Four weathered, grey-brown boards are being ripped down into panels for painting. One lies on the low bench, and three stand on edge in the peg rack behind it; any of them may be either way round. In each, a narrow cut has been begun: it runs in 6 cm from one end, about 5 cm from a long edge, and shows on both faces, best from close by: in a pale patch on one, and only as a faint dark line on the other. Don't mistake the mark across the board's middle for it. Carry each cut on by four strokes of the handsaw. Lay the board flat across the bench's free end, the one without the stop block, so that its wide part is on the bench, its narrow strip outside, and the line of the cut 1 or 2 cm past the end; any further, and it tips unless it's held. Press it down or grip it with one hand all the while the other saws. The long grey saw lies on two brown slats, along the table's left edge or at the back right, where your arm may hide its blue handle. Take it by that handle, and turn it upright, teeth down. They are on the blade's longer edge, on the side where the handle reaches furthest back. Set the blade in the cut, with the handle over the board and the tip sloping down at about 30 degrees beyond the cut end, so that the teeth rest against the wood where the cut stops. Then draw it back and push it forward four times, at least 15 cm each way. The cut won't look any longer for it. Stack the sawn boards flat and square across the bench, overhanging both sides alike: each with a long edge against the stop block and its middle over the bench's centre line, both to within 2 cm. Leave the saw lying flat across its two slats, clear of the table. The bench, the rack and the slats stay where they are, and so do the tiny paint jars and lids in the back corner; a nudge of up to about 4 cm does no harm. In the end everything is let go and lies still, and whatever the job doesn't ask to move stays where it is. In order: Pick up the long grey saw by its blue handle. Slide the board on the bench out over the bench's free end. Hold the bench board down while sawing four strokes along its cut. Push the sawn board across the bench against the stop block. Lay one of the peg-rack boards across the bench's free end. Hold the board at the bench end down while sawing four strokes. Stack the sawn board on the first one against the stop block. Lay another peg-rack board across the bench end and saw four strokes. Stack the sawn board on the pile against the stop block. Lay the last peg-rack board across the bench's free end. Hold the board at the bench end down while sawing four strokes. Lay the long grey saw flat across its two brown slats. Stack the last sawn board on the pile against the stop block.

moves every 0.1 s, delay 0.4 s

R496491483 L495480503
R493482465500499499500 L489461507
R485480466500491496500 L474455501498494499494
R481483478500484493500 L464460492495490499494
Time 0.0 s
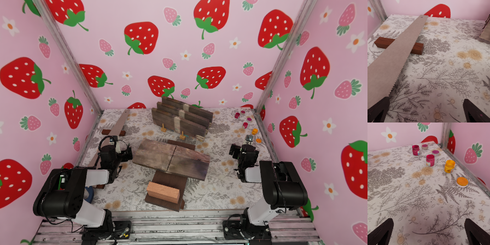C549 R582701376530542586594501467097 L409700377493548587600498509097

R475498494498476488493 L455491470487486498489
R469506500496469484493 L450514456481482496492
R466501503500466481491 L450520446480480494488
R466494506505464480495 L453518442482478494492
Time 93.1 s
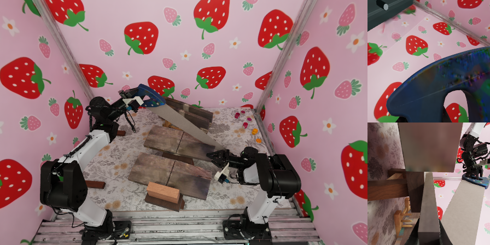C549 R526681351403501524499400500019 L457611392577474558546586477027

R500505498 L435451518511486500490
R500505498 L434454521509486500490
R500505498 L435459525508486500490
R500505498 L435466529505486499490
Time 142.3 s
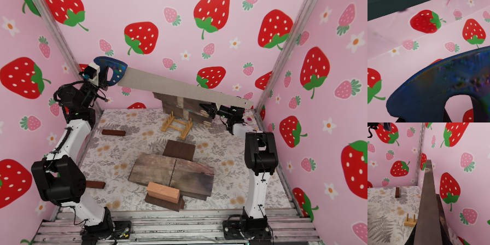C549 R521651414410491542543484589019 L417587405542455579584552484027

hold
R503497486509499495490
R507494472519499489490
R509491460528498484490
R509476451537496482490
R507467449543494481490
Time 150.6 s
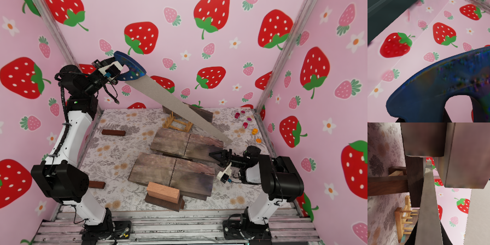C549 R529681352403501525499400501019 L438580401564472572551585487027

R500484505507500500490
R500484504507500499490
R500486503508499499490
R500487502507499499490
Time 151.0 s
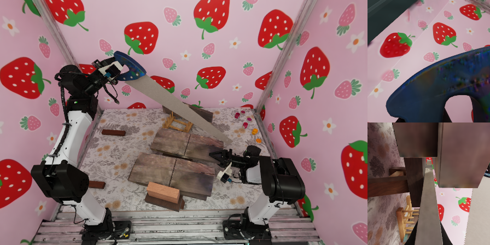C549 R529681352403502525499400503019 L438580401564472572551585487027

R500492501506499499490
R499496499504499500490
R499497499503499500490
R499498499
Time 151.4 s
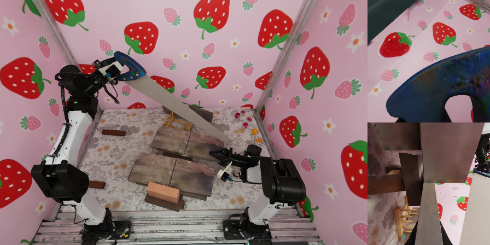C549 R529678353403501526499400501019 L438580402564472572551585487027

hold
hold
hold
hold
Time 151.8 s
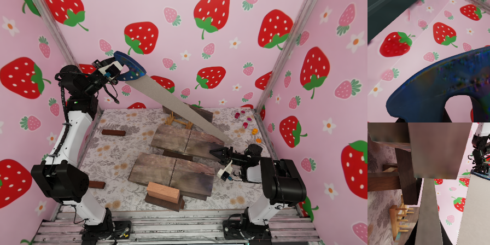C549 R530677353403500526499400497019 L438580402564472572552584486027

R500502500
R500502500
R500507500498500500490
R499512499496499500490
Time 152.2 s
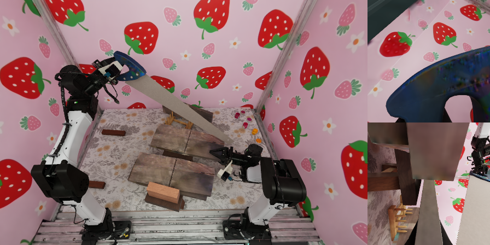C549 R529676353403500525499400496019 L438580402564472572552584486027

R499516498495499500490
R499517497495499500490
R499513497496500500490
R499510497497500500490
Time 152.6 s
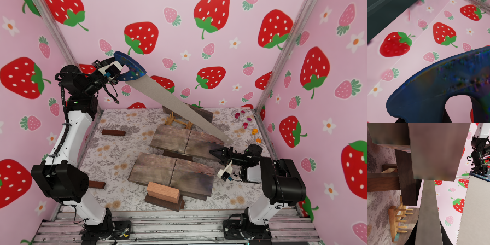C549 R529677353403500525499400497019 L438580402564472572552584486027

R500506497
R500506497
R500508497
R499510496
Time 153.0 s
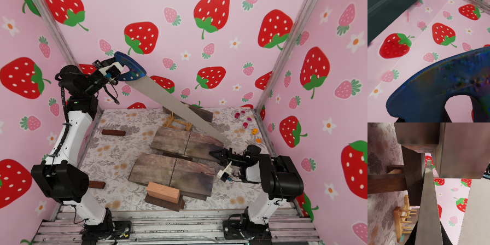C549 R529680353403501525499400500019 L438580401565472571550585487027

R499509497
R499507496
R500505497
R500505497
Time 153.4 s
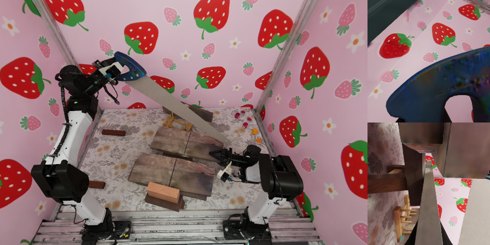C549 R529681353403501525499400500019 L438580401565472571550585487027

R500505497497500500490
R500505496497500500490
R500505497497500500490
R499505496497500500490
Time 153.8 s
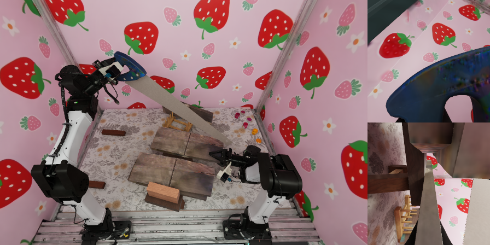C549 R529681353403501525499400499019 L438580401565472571551585487027

R499505496497500500490
R499505497496500501490
R500506497496500501490
R500505497496499501490
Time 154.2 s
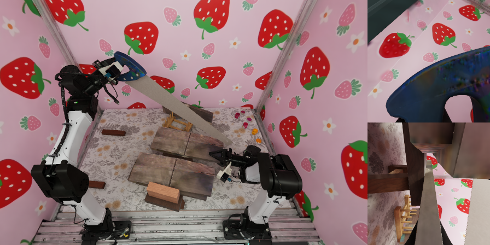C549 R529681353403501525499400499019 L438580401565472571551585486027

R500505498496499501490
R499505498496499501490
R499505498496498500490
R499504498497499500490
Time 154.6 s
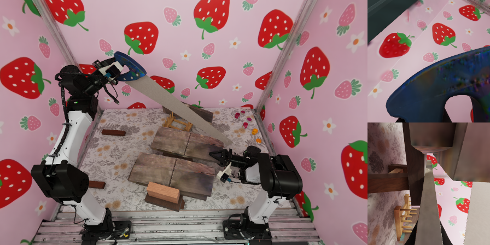C549 R529681353403501526499400498019 L438580401565472571551585486027

R500504498
R500504498
R500504498
R499504498 L501506501
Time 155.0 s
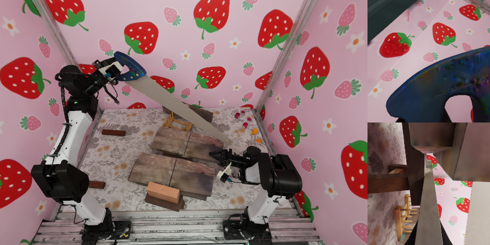C549 R529681353403501526499400499019 L438580401564472571552585487027

R499504498 L501513501
R500504498 L501519502
R500504498 L502520501
R500504498 L504515498502501500490
R499504498 L506511494504502501490
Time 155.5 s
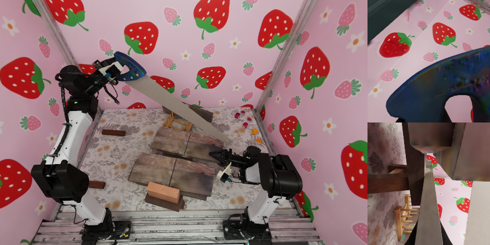C549 R529681353403501525499400499019 L438581402564472572552585487027

R499504498 L511507489505503503490
R500504498 L515505485506503503490
R500504498 L519505483506503504490
R500504498 L521505482505503504490
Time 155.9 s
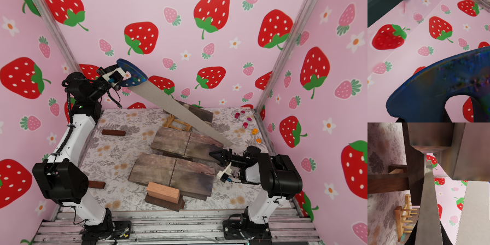C549 R529681353403501525499400499019 L438589404563474573554583483027

R499504498 L520506483505503504490
R499504498 L518507484505502504490
R500504498 L517508484504502504490
R500504498 L517507485504502503490
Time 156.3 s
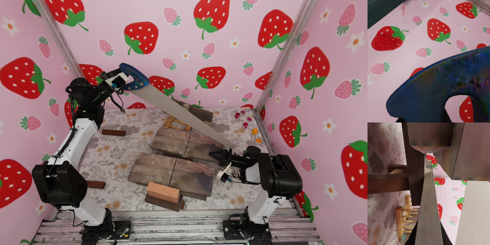C549 R529681353403501525499400500019 L441592401563473572554582484027

R500504498 L518506484504502502490
R499504498 L519505483503503502490
R499504498 L519506483503503502490
R500504498 L519507483502504502490
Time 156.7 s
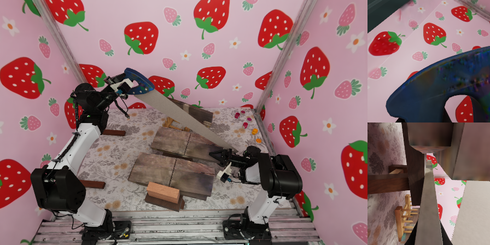C549 R529681353403501525499400500019 L445595397564472571553584485027

R500504498 L520508483502504502490
R500504498 L521509483502505502490
R499504498 L523511485502505502490
R499504498 L524512486501506502490
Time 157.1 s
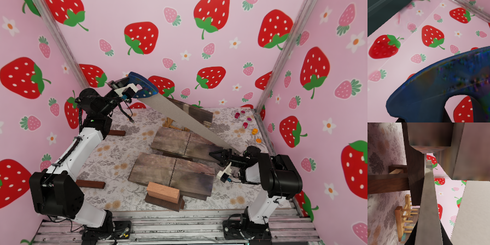C549 R529681353403501525499400500019 L449597393564471571552584487027

R500504498 L525515492501506502490
R500504498 L526517498502506502490
R500504498 L526520503503504503490
R499504498 L527524508504503504490
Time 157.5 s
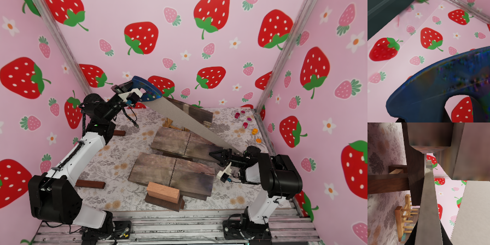C549 R529681353403501525499400500019 L453599389563470571553584489027

R499504498 L525525509503502503490
R499504498 L521523507502501502490
R500504498 L505508506504499501490
R500504498 L491495506505498501490
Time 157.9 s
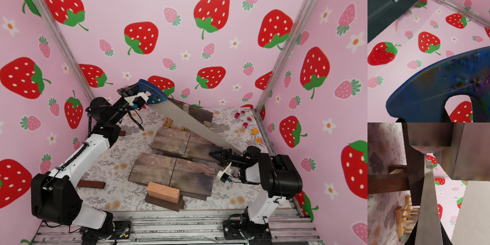C549 R529681353403501525499400500019 L459601388565468569552585490027

R500504498 L474485511505498501490
R499504498 L461479516503498502490
R499504498 L452472519502498502490
R500504498 L450470520502498503490
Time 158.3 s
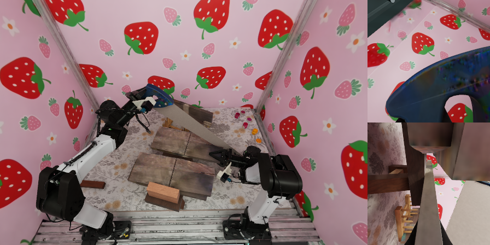C549 R529681353403501525499400500019 L464607389566470569551585488027

R500504498 L450475522500499503490
R500504498 L450480525498499502490
R499504498 L451484525497499502490
R499504498 L453487525496500502490
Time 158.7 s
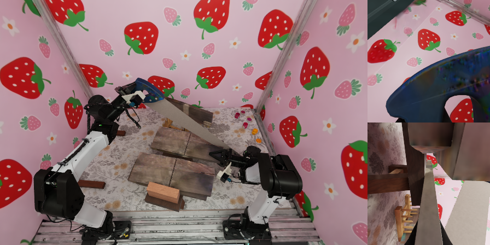C549 R529681353403501525499400500019 L453600392565469569551585490027

R500504498 L464493519495502501490
R500504498 L474498515495504499490
R500504498 L488506511495504499490
R499504498 L496510510495504500490
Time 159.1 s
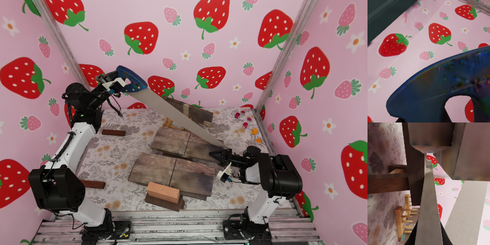C549 R529681353403501525499400499019 L436590397564469571552585491027

R499504498 L501511509496504500490
R500504498 L501510508496503500490
R500504498 L501511508496503500490
R500504498 L501511508496503500490
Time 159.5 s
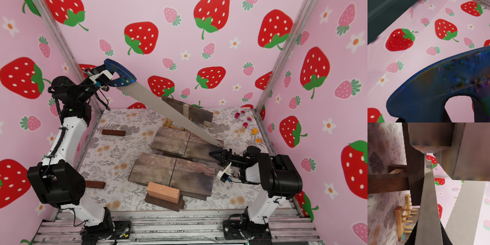C549 R529681353403501525499400499019 L427586400563469571552585490027

R499504498 L501510507496503500490
R499504498 L502508504497503501490
R500504498 L502505501498503501490
R500504498 L503502498
R500504498 L503502498
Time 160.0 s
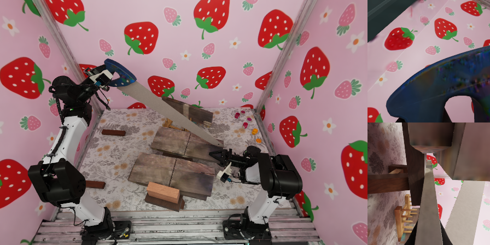C549 R529681353403501525499400499019 L427587401563470571553584489027

R499504498 L503503499
R499504498 L503503499
R500504498 L502504499
R500504498 L502504499
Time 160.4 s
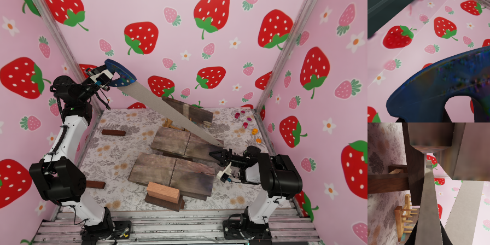C549 R529681353403501525499400499019 L427588402563470571553584488027

R500504498 L502503499
R499504498 L502503500
R499504498 L502503500
R500504498 L502502500
R500504498 L501502500
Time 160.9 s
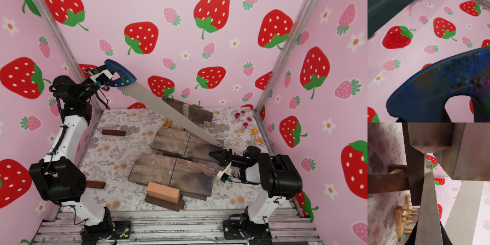C549 R529681353403501525499400499019 L427588402564471571553584487027

R500504498 L501502500
R499504498
R499504498
R500504498
R500504498
R500504498 L508503497501500502490
R499504498 L516505494503500503490
R499504498 L530513489503501503490
R500504498 L545516482505501504490
R500504498 L553512475508501504490
R500504498 L553505471512500503490
